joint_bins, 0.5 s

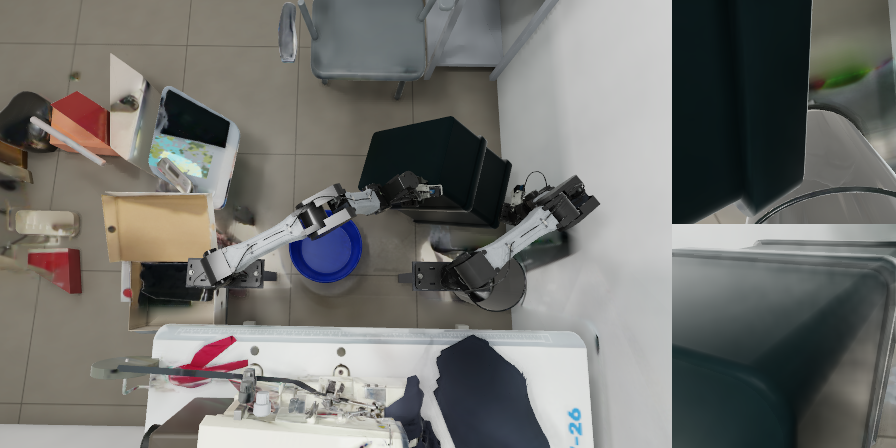R joints 118 178 122 22 7 27, -297 290 549, -28 78 -56, 94 12 -32, 41. L joints 125 178 100 -13 1 -39, -226 632 384, 2 0 -100, 26 97 1, 0. Camera 18 -6 1705, -16 0 -99, -2 100 0

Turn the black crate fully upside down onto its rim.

128 128 128 128 129 128 113 136 108 112 125 128 137 41
